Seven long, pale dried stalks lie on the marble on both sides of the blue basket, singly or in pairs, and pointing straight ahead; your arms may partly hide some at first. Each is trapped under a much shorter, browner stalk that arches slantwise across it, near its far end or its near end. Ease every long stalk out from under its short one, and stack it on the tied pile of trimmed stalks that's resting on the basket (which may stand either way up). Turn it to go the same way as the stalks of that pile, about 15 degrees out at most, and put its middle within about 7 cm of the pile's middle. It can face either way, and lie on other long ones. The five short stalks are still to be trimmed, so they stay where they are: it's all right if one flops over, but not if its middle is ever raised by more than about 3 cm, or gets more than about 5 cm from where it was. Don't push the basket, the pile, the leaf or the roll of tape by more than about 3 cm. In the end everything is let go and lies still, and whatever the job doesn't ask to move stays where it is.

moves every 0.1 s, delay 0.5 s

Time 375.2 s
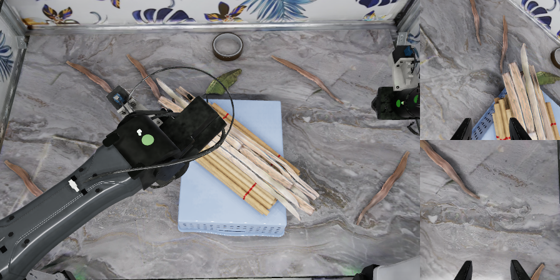C566 R598673353502588547600498500037 L471653327473572564576476560037

L494498500500503497500
L494499500500503497500
L494499500500502497500
L494499500500502497500
L495498500500502497500
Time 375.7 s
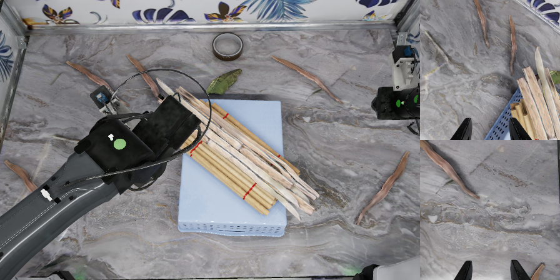C566 R598673353502588547600498500037 L464654326474574562580480557037

L498498500501502496500
L501497501501501496500
L503498501501501496500
L503498502501500496500
L503497502501500496500
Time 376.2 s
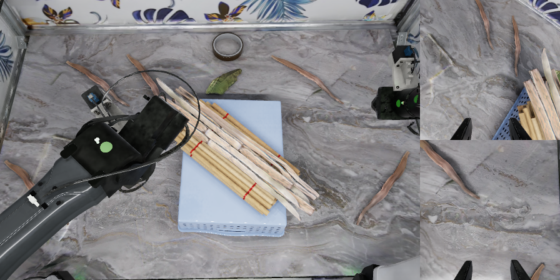C566 R598673353502588547600498500037 L460654325474574562581482556037

L503498501501500496500
L503498501501500497500
L502498501
L501498500
hold
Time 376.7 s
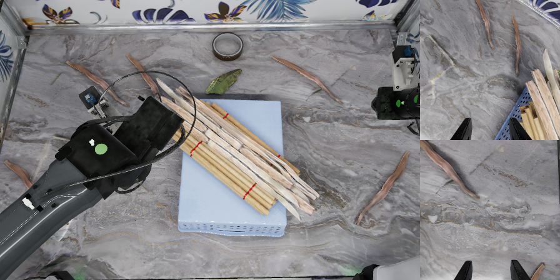C566 R598673353502588547600498500037 L459654325475574562581481555037

hold
hold
hold
hold
hold
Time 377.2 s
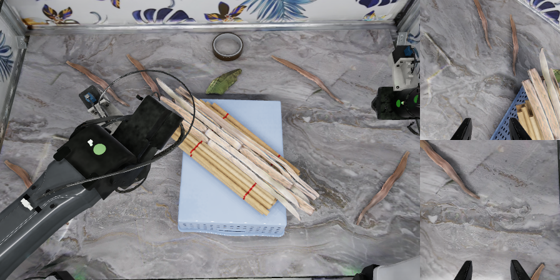C566 R598673353502588547600498500037 L460654325477575563581479554037

hold
hold
hold
hold
hold
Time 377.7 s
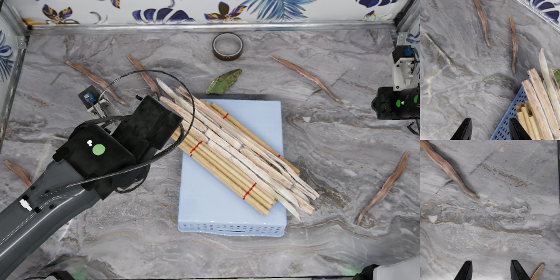C566 R598673353502588547600498500037 L460654325477575563581479554037

hold
hold
hold
hold
hold
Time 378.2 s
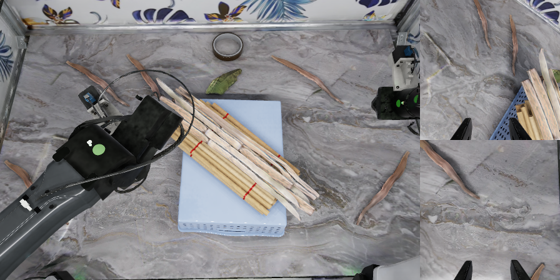C566 R598673353502588547600498500037 L460654325477575563581479555037

done
